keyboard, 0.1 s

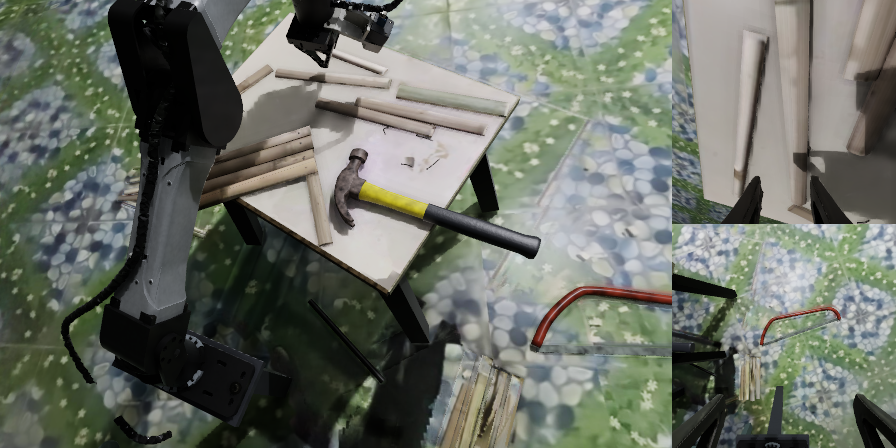R 411 247 75, 17 89 43, 93 1 -38, 93. L -102 488 550, -2 99 16, -35 15 -93, 36. Camera 547, -16 89 42, 98 17 0

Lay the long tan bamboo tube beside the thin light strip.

L> f5 s1 x1
